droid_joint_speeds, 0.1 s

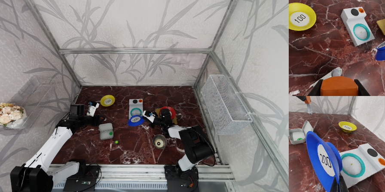R joints 20 92 31 35 -43 -28, 321 -70 121, 40 86 -31, 92 -36 17, 3. L joints -4 64 47 -34 23 2, 294 219 166, 54 -43 -73, -34 -90 28, 45. Camera -107 -85 905, 63 1 -78, 1 -100 -1

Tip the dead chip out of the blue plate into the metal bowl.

[-0.08, 0.11, -0.10, 0.32, -0.24, -0.66, 1.00, -0.22, 0.11, -0.18, 0.57, 0.51, -0.05, 1.00]
